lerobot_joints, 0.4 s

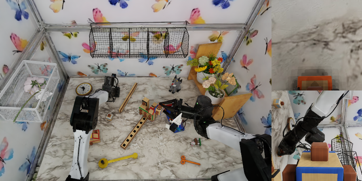R joints 13 84 39 40 -55 -91, 324 -65 229, 32 94 -6, 8 4 100, 31. L joints -10 139 99 -5 1 -1, 607 202 18, 70 -12 -70, -17 -99 0, 31. Camera -120 62 867, 65 0 -76, -1 -100 0
{"right_j1.pos": 12.9, "right_j2.pos": 84.4, "right_j3.pos": 38.7, "right_j4.pos": 40.4, "right_j5.pos": -55.4, "right_j6.pos": -90.9, "right_grip.pos": 33, "left_j1.pos": -9.9, "left_j2.pos": 138.7, "left_j3.pos": 98.9, "left_j4.pos": -4.8, "left_j5.pos": 0.6, "left_j6.pos": -1.1, "left_grip.pos": 32}

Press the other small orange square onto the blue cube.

{"right_j1.pos": 12.9, "right_j2.pos": 84.4, "right_j3.pos": 38.7, "right_j4.pos": 40.4, "right_j5.pos": -55.4, "right_j6.pos": -90.9, "right_grip.pos": 16, "left_j1.pos": -11.4, "left_j2.pos": 127.8, "left_j3.pos": 94.7, "left_j4.pos": -5.8, "left_j5.pos": 7.1, "left_j6.pos": 4.3, "left_grip.pos": 16}
